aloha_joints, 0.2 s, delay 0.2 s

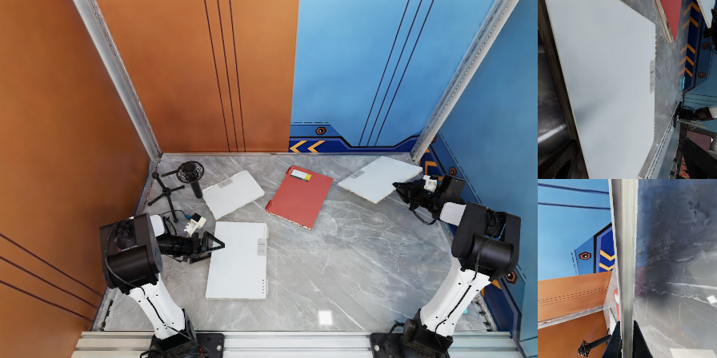R joints -24 117 67 13 -49 58, 498 -389 101, 79 47 -40, -32 -24 -91, 9. L joints 20 108 53 -52 57 29, 274 258 50, 14 -84 -53, -6 -54 84, 94. Camera -111 77 890, 63 0 -77, 0 -100 0
[0.356, 1.882, 0.923, -0.916, 0.992, 0.514, 1.00, -0.427, 2.039, 1.163, 0.222, -0.849, 1.010, 0.09]

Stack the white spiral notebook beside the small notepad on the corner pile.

[0.357, 1.896, 0.910, -0.945, 0.986, 0.505, 1.00, -0.437, 2.061, 1.142, 0.237, -0.821, 1.015, 0.02]
